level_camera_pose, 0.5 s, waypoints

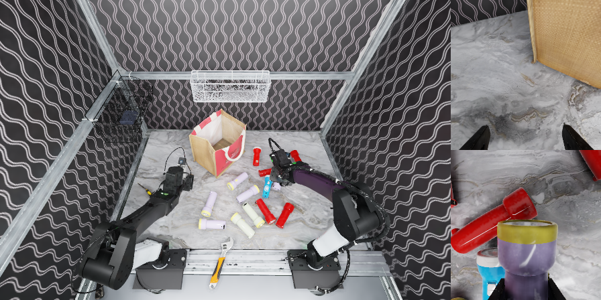R 267 808 476, 13 89 44, 95 2 -32, 36. L -201 772 468, 1 58 82, 98 14 -11, 70. Camera 891, 0 78 63, 100 0 0
R567702369513589544595502468036 L450693367501558582598514489070

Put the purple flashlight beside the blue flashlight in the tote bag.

R534663384509559580599506485000 L470696346502595531596507474069
